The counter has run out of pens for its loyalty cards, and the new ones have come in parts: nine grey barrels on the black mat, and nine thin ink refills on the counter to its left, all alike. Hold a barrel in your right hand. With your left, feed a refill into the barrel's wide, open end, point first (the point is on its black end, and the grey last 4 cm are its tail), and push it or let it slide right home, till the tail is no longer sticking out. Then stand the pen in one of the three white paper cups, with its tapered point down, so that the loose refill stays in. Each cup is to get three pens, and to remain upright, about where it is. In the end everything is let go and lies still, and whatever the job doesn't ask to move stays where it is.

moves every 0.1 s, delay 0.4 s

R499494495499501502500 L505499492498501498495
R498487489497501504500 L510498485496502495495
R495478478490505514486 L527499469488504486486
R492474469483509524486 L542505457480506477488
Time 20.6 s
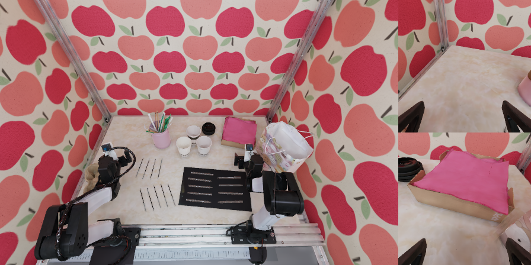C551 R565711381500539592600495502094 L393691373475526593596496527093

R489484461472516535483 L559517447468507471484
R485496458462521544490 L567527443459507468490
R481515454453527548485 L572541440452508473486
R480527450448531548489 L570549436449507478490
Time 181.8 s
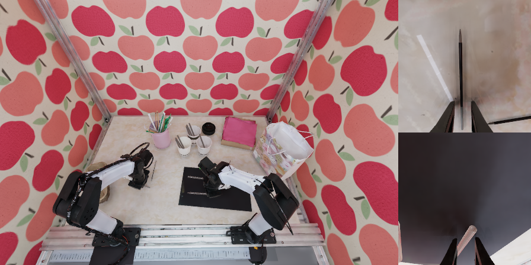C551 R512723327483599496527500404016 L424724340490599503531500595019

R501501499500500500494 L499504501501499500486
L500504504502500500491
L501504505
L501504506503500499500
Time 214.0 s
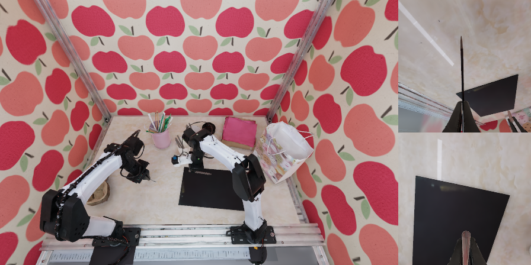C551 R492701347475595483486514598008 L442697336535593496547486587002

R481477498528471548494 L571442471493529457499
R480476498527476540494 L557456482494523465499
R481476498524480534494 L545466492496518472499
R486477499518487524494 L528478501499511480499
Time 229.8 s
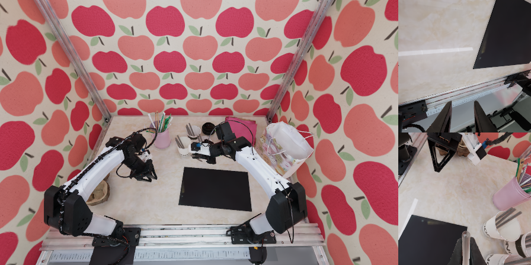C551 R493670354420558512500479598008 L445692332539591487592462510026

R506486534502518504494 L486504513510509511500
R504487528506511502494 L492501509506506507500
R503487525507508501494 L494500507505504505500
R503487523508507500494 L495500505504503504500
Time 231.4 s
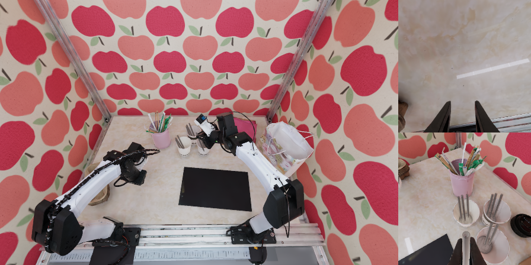C551 R498663376431555547557500582008 L428701335503600510597500475028

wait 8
R500500507502500502494
R501499516506500505494
R502498529510499508494
R502499536514499510494
R500506530512498509494
R498509522510498507494
R496514511507498505494
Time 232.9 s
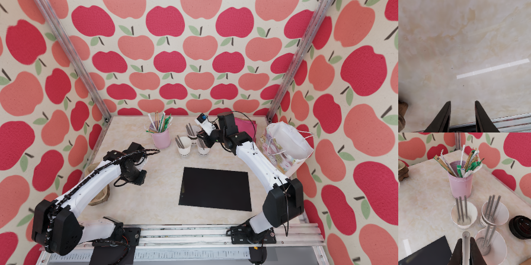C551 R498663379430553549557499582008 L428701335503600510597500475028

R497520504506498503494
R498534500503499502494
R499545500
R499551501
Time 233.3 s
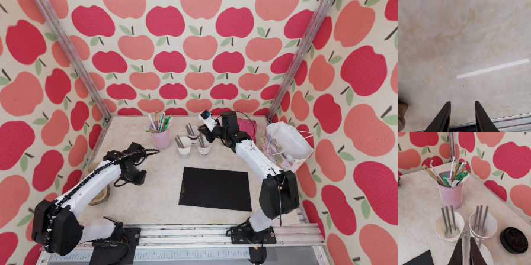C551 R500664389427542553557496582008 L428701335503600510597500475028

R499551502
R499541502503500501494
R500533501504500501494
R500520500505500502494
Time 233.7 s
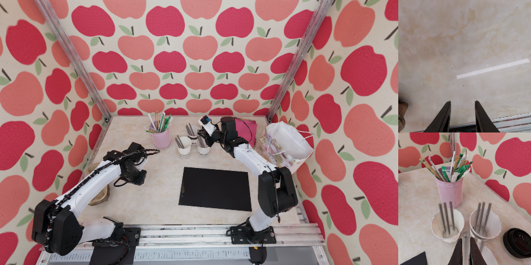C551 R499675389425540553556495583008 L428701335503600510597500475028

R500513500504500501494
R500508499503500501494
R501506498
R501507497501500500505
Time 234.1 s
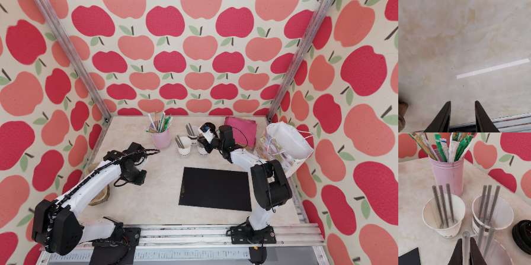C551 R499689389425541552556496583008 L428701335502600509597500475028

R501509496
R502510496499500500514
R502511496499500500506
R505507494
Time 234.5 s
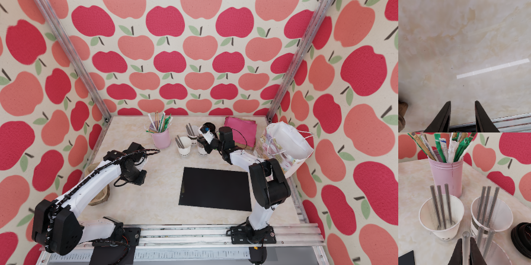C551 R499689390425538554556493583008 L428701335502600509597500475028

R507501493
R514487484500501500508
R520474475501501500508
R523460463502501501510
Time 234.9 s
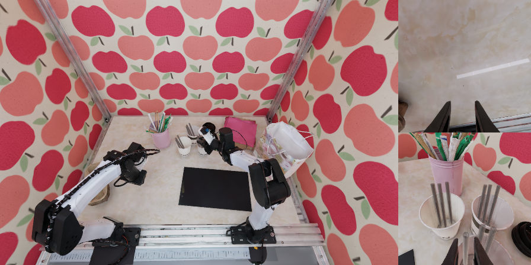C551 R499691390425538554556493583016 L428701335502600509597500475028

R522453456502500501506
R515465459500498500507
R510480465497498499500
R505498477495498499500
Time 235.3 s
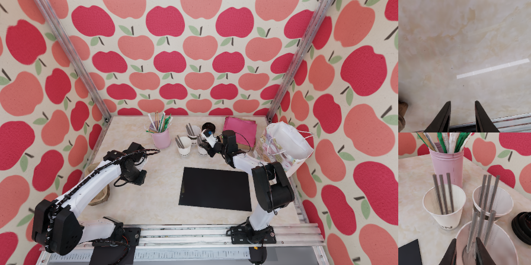C551 R504690385426539554557494582022 L428701335502600509597500475028

R503508485494499498500
R502507491495500499500
R502503494497500499500
R501501494
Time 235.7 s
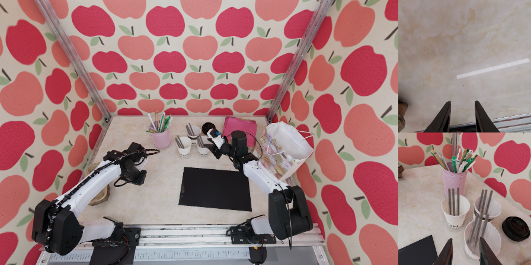C551 R508676375425535556557490582030 L428701335502600509597500475028

R501500495
R501499495
R501498497
R501498498
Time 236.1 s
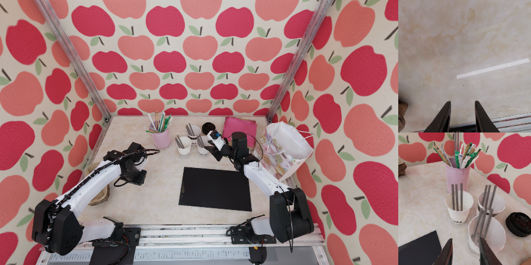C551 R509678373425537554556493582030 L428701335502600509597500475028

hold
hold
hold
hold
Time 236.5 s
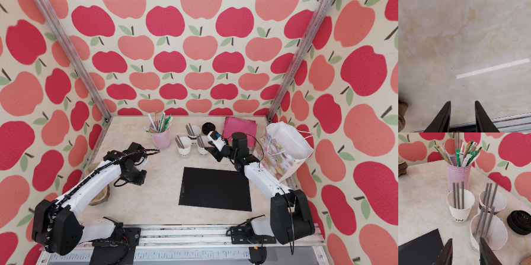C551 R509678372425538554556494583030 L428701335502600509597500475028

hold
hold
hold
hold
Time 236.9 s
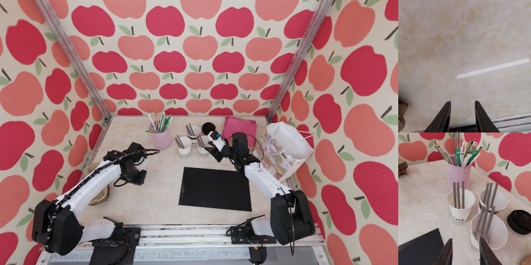C551 R509678372425539554556494583030 L428701335502600509597500475028

hold
hold
hold
hold
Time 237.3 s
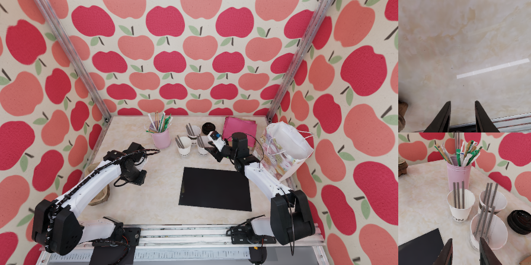C551 R509678372425539554556494583030 L428701335502600509597500475028

hold
hold
hold
hold
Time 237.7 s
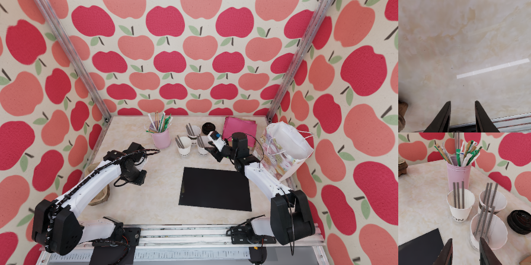C551 R509678372425539554556494583030 L428701335502600509597500475028

done
